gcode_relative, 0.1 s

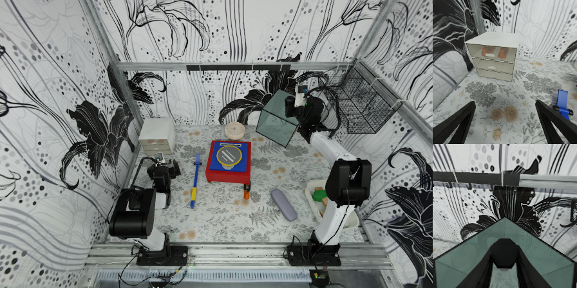R 602 -271 327, 98 14 -13, 14 -99 2, 36. L 384 349 108, 92 21 -32, 23 -97 2, 94. Camera -137 80 901, 63 1 -77, 0 -100 -1

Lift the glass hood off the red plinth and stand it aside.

T1 G91 G1 X3.3 Y-5.1 Z-7.8 A0.0 B-0.2 C-0.3 S21.3
